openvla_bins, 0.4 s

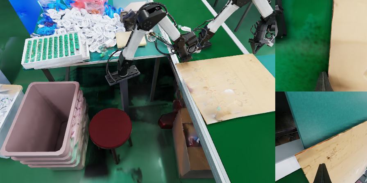R 816 -274 1167, 1 91 41, 6 41 -91, 0. L 336 -210 1151, 44 38 81, 28 81 -52, 0. Camera 818, 2 -58 -81

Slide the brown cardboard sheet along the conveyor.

128 128 128 128 128 128 0 135 126 129 138 132 126 0
